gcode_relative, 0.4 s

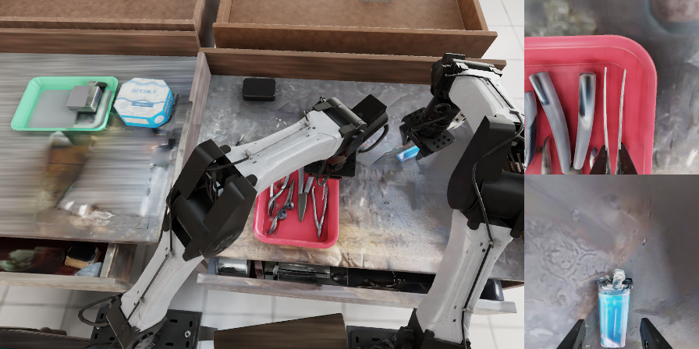R 447 -315 10, 0 0 -100, -85 -53 0, 46. L 357 -97 36, 19 -3 -98, -5 -100 2, 10. Camera 10 0 704, 44 6 -90, 8 -100 -3

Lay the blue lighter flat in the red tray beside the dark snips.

T1 G91 G1 X-0.4 Y-0.2 Z-2.4 A0.0 B0.0 C0.0 S46.7
T2 G91 G1 X-0.1 Y0.0 Z-9.1 A0.0 B0.1 C-0.2 S0.0
